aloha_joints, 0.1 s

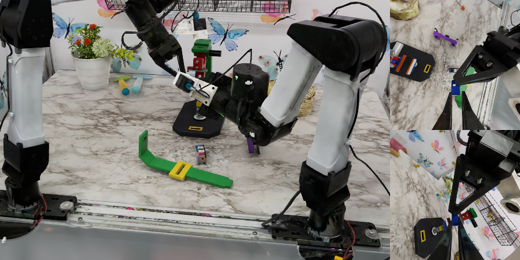R joints 48 88 19 72 4 -58, 266 -16 194, 71 70 5, 34 -41 85, 10. L joints -36 100 97 -66 27 28, 272 17 211, -2 -53 -85, -93 -29 21, 13. Camera -722 -154 617, 87 12 -48, 14 -99 0
[-0.632, 1.753, 1.686, -1.160, 0.473, 0.493, 0.14, 0.830, 1.534, 0.324, 1.249, 0.073, -1.011, 0.10]

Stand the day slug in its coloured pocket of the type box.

[-0.629, 1.748, 1.680, -1.153, 0.480, 0.493, 0.02, 0.831, 1.531, 0.324, 1.246, 0.074, -1.011, 0.00]
